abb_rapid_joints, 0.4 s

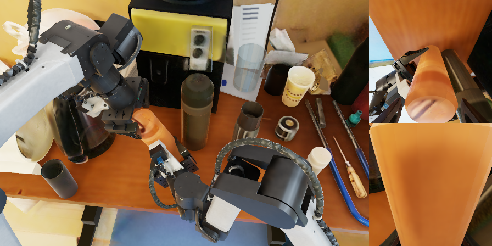R joints 61 128 41 84 40 -20, 319 33 80, 94 35 -5, 34 -86 38, 61. L joints -31 102 102 -75 14 -111, 306 82 214, 9 -33 -94, 97 -17 15, 76. Camera -84 -3 735, 59 -2 -81, -1 -100 1
T_ROB_R: MoveAbsJ [60.7,128.0,40.6,83.5,40.2,-19.7], vmax, fine, tool0;
T_ROB_R: g_MoveTo 60.8;
T_ROB_L: MoveAbsJ [-30.8,101.9,101.5,-74.9,13.6,-111.4], vmax, fine, tool0;
T_ROB_L: g_MoveTo 76.4;

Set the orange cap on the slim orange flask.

T_ROB_R: MoveAbsJ [60.7,128.0,40.6,83.5,40.2,-19.6], vmax, fine, tool0;
T_ROB_R: g_MoveTo 19.4;
T_ROB_L: MoveAbsJ [-30.7,101.3,100.7,-74.3,13.4,-111.2], vmax, fine, tool0;
T_ROB_L: g_MoveTo 71.8;
